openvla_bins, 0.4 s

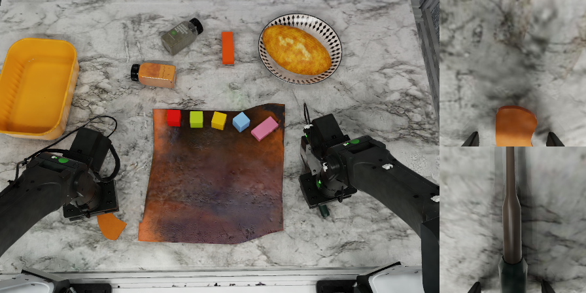R 215 107 872, -1 37 93, 96 -26 11, 44. L -256 129 856, -1 35 94, 98 -19 8, 51. Camera 863, 2 -36 -93

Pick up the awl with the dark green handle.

128 127 122 127 128 127 0 128 128 128 128 128 128 138
